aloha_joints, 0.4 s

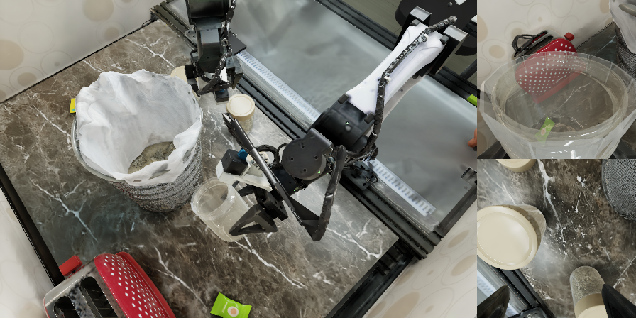R joints 57 93 79 -70 0 -7, 169 -44 147, 5 9 -100, 89 -45 0, 93. L joints 3 68 51 -13 17 35, 378 272 247, 85 -25 -47, -45 -81 -38, 78. Camera 479 406 792, -30 -34 -89, -75 66 0
[0.044, 1.183, 0.898, -0.223, 0.291, 0.615, 0.83, 0.988, 1.628, 1.377, -1.220, -0.002, -0.120, 0.99]

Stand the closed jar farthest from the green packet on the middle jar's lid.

[0.244, 1.165, 0.658, -0.003, 0.719, 0.680, 0.68, 0.858, 1.430, 1.206, -1.158, 0.011, -0.297, 1.00]
